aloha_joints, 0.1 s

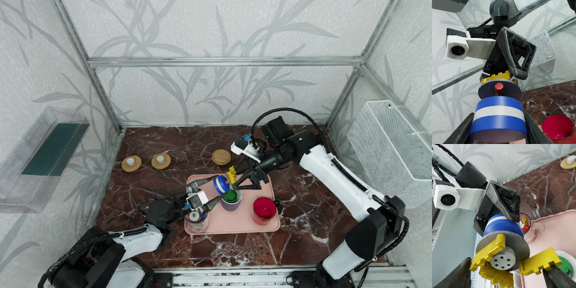R joints 30 95 94 -65 -56 -31, 242 -10 289, -21 83 -51, 89 -5 -45, 75. L joints -33 74 16 79 30 18, 228 44 271, 38 -88 29, -75 -47 -46, 54. Camera -116 57 889, 64 -1 -77, -1 -100 0
[-0.584, 1.294, 0.284, 1.372, 0.520, 0.315, 0.56, 0.517, 1.650, 1.645, -1.140, -0.971, -0.548, 0.79]

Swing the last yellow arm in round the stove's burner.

[-0.579, 1.301, 0.289, 1.362, 0.541, 0.308, 0.14, 0.525, 1.620, 1.629, -1.116, -0.981, -0.796, 0.79]
